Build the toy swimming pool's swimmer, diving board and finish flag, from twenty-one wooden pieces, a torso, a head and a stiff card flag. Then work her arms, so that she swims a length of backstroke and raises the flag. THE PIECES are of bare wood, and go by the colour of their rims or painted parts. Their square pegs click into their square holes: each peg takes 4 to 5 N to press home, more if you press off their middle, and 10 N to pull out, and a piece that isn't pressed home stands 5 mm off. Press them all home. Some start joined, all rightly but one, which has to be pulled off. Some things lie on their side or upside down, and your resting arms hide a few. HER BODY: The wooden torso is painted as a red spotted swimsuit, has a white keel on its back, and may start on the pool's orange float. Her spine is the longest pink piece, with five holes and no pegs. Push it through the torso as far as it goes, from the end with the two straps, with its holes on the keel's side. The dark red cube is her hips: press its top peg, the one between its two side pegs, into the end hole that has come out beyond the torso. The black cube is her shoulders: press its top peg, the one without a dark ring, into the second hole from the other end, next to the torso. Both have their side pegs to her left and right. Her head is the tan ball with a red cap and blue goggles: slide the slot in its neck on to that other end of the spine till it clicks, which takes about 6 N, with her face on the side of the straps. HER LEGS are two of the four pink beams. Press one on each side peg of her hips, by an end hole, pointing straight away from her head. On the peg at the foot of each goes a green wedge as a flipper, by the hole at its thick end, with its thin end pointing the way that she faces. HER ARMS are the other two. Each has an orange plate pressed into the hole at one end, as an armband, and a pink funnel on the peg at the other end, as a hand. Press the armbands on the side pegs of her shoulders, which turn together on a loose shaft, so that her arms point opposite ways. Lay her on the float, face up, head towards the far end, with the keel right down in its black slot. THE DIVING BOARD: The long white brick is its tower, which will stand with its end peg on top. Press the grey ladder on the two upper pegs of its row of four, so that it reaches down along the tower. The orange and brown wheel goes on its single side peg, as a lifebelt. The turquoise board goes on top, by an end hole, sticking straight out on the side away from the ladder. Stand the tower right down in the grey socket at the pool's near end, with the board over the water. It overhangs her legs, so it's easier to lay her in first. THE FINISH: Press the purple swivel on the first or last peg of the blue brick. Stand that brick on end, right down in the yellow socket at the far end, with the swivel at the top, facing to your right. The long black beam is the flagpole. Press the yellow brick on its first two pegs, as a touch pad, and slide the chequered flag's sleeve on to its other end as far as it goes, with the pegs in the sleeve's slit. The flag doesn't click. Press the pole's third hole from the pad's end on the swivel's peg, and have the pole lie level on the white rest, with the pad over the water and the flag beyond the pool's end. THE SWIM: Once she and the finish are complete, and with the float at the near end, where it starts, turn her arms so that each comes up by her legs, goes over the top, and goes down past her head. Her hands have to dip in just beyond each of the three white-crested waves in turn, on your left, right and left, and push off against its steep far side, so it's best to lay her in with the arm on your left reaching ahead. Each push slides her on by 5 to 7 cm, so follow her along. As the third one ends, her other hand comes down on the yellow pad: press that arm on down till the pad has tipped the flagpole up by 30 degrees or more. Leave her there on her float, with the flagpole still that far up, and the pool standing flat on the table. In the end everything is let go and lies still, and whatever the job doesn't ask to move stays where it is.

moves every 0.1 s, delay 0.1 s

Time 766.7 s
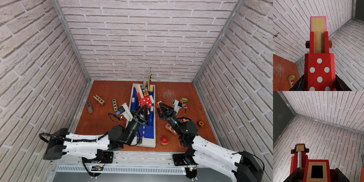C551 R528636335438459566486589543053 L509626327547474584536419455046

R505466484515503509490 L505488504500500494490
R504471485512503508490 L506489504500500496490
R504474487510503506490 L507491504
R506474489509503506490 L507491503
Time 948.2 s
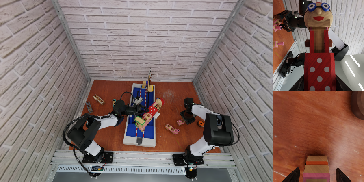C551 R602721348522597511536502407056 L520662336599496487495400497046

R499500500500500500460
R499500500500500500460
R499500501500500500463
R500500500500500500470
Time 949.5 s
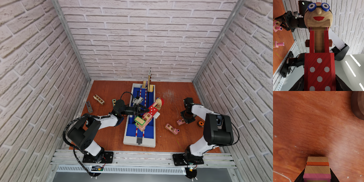C551 R602721348522597511537502407031 L520662336599496487495400493046

L498502509537497497490
L497504512542496497490
L497505513545496497490
L497506513546496497490
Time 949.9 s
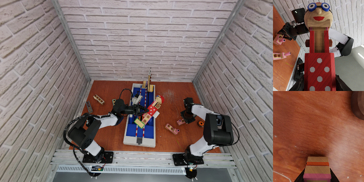C551 R602721348522597511537502407031 L519662338599496489492410458046

L497506512546496497490
L497505512546496497490
L497505512546497497490
L497505512547497497490
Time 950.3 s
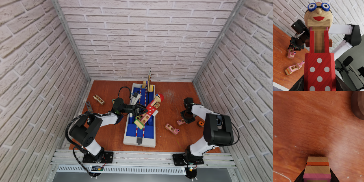C551 R602721348522597511537502407031 L518663340600497491491435424046

L497506512547496497490
L496507512546496497490
L496507512546496498490
L496507513546496498490
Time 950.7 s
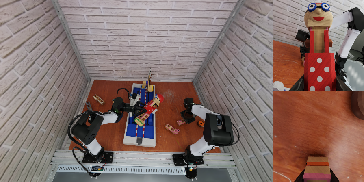C551 R602721348522597511537502407031 L517664343600496493492474404046

L496507512546496498490
L496508512545496498490
L496510512545496499490
L495509513545496499490
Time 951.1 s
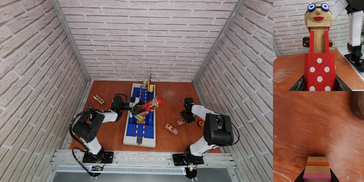C551 R602721348522597511537502407031 L515665346600495494495519402046

L495509513545496499490
R500488500 L495510513544496499490
R500476500 L495512512543496499490
R491452500502497500490 L495512512543496500490
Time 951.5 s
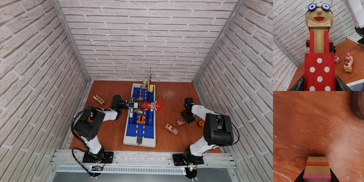C551 R602721347522597509537501407031 L514665349600494496500560420046

R482430502505493499490 L495512512543496500490
R467419500508487499490 L495511512543496500490
R457420494508484498490 L495513513542496500490
R452430486506482498490 L494514513542496500490
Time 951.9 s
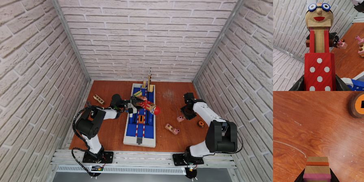C551 R593700350520596521548509413031 L512666352600493496504588453046

R451435484505482497490 L494514513541496500490
R450437485506481496490 L494513512541496500490
R449437486508481496490 L494513512541496501490
R447440486510480496490 L494513511538496501490
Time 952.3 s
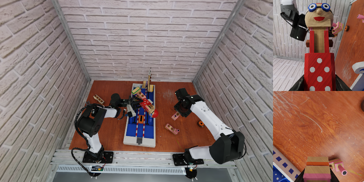C551 R574681347516594531570512429031 L510668355600492497508600495046

R446443486511480497490 L495514511534496501490
R444447487512479497490 L496515510527497501490
R442451489513479497490 L497515509521497501490
R438461492513478496490 L497514508516498501490
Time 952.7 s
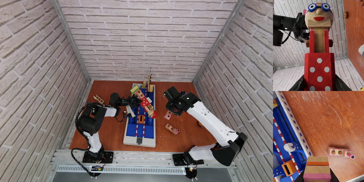C551 R552665343506589545587517454031 L509669357600492496509595529046

R435468493513476496490 L497512507512498501490
R440478495513478496490 L498512507508498502490
R445483498513479497490 L498512506505498502490
R456489502512483499490 L498512506502498502490
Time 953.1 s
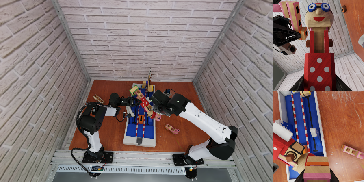C551 R531661340497585552597515481031 L509669358600491496510589544046

R462492506512487501490 L498513506500498502490
R472495508510491503490 L498513506498498502490
R478499509509493503490 L499513506497498502490
R486503509507496502490 L499513506496499502490
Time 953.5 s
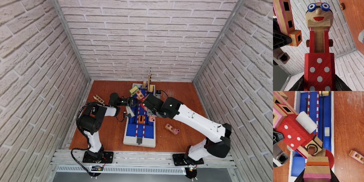C551 R523662340491582557599515494031 L508669358600491496510586549046

R489503509506498502490 L499513506495499502490
R491500509505499503490 L499513506494499502490
R493499509505499503490 L499513505493498502490
R494498509504500503490 L499513505493498502490
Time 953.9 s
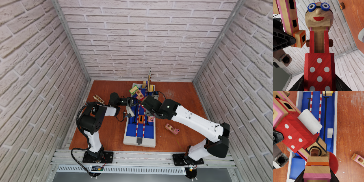C551 R521665341490581558599514497031 L508669358600491496510586550046

R496498508504500503490 L499513505493498502490
R496496507504500503490 L499513505493498502490
R496495506503501503490 L499513505493498502490
R497493505503501503490 L499513505493499502490
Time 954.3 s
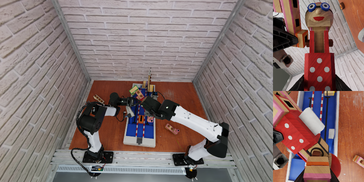C551 R520666342490581558599514499031 L508669358600491496510586550046

R497492505503501503490 L500511505494499502490
R497492505503501503490 L500508503495499501490
R497492505503501504490 L500504502
R497492505503501504490 L500503501
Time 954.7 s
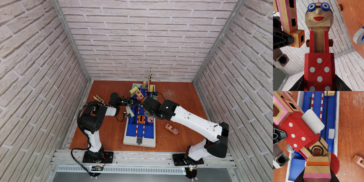C551 R520666342490581558599514499031 L508672359600493496508588547046

R497492505503501503490 L500502501
R497492505503501503490 L500502501
R497492505503501503490 L500502501
R497493505503501503490 L500502501
R497492505503501503490 L500502501
R497492505503501503490 L500502501
R497493505503501503490 L500502501
R497492505503501503490
R497492505503501503490
R497493505503501503490
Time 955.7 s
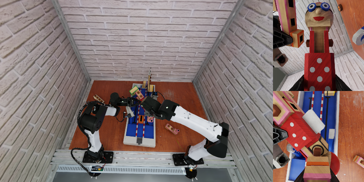C551 R520666342489581558599514499031 L508672359600493497508589546046

R497492505503501503490
R497493505503501503490
R497492505503501503490
R497492505503501503490
R497492505503501503490
R497492505503501503490
R497492505503501503490
R497493505503501503490
R498493504503501503490
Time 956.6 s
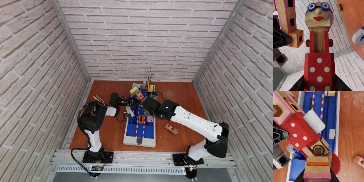C551 R520666342489580559599515499031 L508672359600493497508589545046

R499494503502501502490
R500495503
R500495502
R500495502
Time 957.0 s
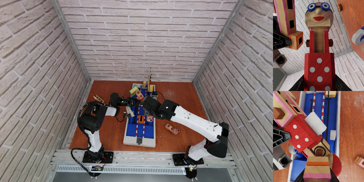C551 R520666343488580559599515498031 L508672359600493497508589545046

R500495502
R500495502
R500498503501505503490
R500501504501509505490
R501503504501512506490
R501504504501510505490
R501504502501507503490
R501504501500504502490
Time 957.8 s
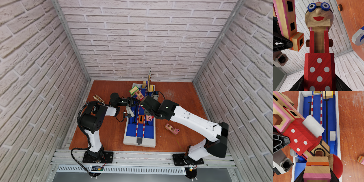C551 R520665344490579561598520491031 L508672359600493497508589545046

R501503501500503501490
R501503500
R501503500
R501503500
R501503500
R501503500
R501503500
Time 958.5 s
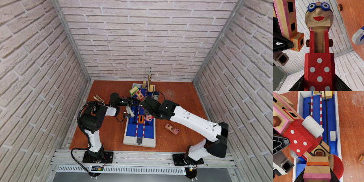C551 R520665344490578561597521490031 L508672359600493497508589545046

R501503500
R501503500
hold
hold
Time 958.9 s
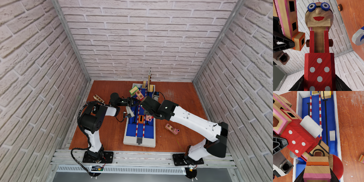C551 R520666344490578561597521489031 L508672359600493497508589545046

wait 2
R500503501499499499490 L500499500
R501507501498497498490
R501509502498497497490 L501497499502501500490
R501511501497497497490 L501496498
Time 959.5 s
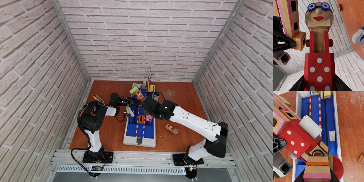C551 R521668344492579561597520488031 L508672359600493497508589545046

R500509500497497498490 L501494497
R500508499497498498490 L501493496502502499490
R500509499497498498490 L501492496502502499490
R500509499497498498490 L501491496503502499490
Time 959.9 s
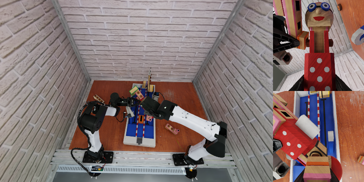C551 R521669345492579561598519488031 L508672360600493498507589546046

R500509499497498498490 L501491496503502499490
R500509498497498498490 L501491496502502499490
R500508498497497498490 L501492496502502499490
R500507499497498498490 L501492496502502499490
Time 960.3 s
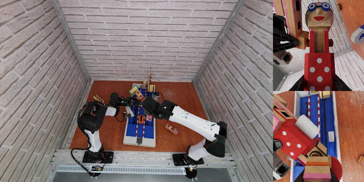C551 R521669345492579561597519488031 L508673360600493498507589546046

R498505501497498498490 L501493495502502499490
R497503502498498499490 L502493494502503499490
R495501505 L502494492502504500490
R493498507500498501490 L503493490502506500490
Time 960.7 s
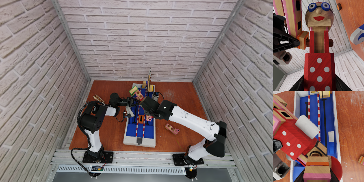C551 R520669345492579561597519488031 L507673360600493499507589545046

R491496508 L504494488502507500490
R490494507501498503490 L505494485502508500490
R490493508502498504490 L506494483502509500490
R491493508502498504490 L506495482502510500490
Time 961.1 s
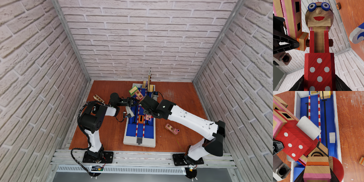C551 R520669346492579561597519488031 L507673361600493499506589545046

R491493508502498504490 L506495482503510500490
R492494507502499503490 L506494482503510500490
R493494507499500501490 L506495483502509500490
R494496507495501499490 L506495483502509500490
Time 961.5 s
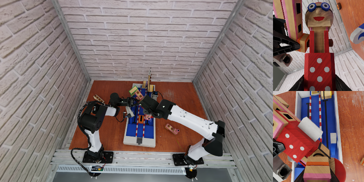C551 R519669347492579561598519488031 L507673360600493499507589546046

R495497506491502497490 L505494484502508500490
R495499504489503497490 L505494485502508500490
R496500502487503496490 L505494485502508500490
R497501500486504496490 L504493485503508500490
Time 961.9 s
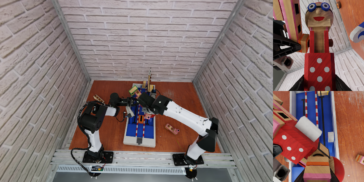C551 R519669348500585553598510484031 L507673361600493500506589546046

R500503497489503497490 L504492487503507500490
R502504494492501498490 L504491489503506500490
R505508492493500498490 L503488489504506499490
R507512491492500497490 L503485490505505499490
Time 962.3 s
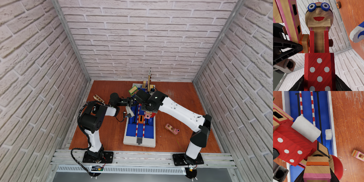C551 R519669348504588548598506482031 L507673361600493500506589546046

R509517491490500495490 L503480488506506498490
R511521492490501494490 L504477486508507498490
R511522492489501493490 L504474484509508497490
R512523491489501492490 L504472483510508497490
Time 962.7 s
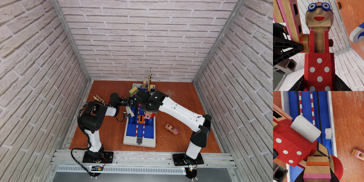C551 R519671348504589546598505481031 L508673360600493499507589546046

R513523491489501492490 L503470483511508497490
R514525491489501491490 L504467481512509496490
R514526491489501491490 L504466481512509496490
R514527491488501491490 L504465480513510496490
R515528491488501490490 L504463478513510496490
R515528491488501490490 L504463478514510496490
R515528491488501490490 L504463478514510496490
R515528491488501490490 L504463478514510496490
R515528491488501490490 L504463478514510496490
R515528491488501490490 L504463479514510496490
R514528491488501490490 L504462479514510496490
R515527491488501490490 L504462479514510496490
R515527491488501490490 L504462479514510496490
R508519495492501494490 L503474485510508497490
R503512499496500498490 L503484490506506497490
R502510500496500499490 L503487491506505497490
